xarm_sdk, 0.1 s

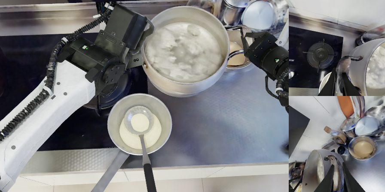R 422 -271 254, 85 24 -47, -15 -74 -66, 17. L 414 34 240, 63 -5 -78, 13 -98 17, 13. Camera 54 -5 820, 38 -2 -92, -5 -100 0
right.set_servo_cartesian([422.1, -270.5, 254.3, -125.5, -36.3, -51.0])
right.set_gripper_position(157)
left.set_servo_cartesian([414.1, 34.1, 240.4, 167.5, -37.3, 15.4])
left.set_gripper_position(120)

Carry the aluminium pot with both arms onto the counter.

right.set_servo_cartesian([393.0, -290.5, 218.6, -128.5, -31.1, -53.2])
right.set_gripper_position(0)
left.set_servo_cartesian([405.5, 12.2, 213.5, 171.1, -33.8, 9.4])
left.set_gripper_position(0)
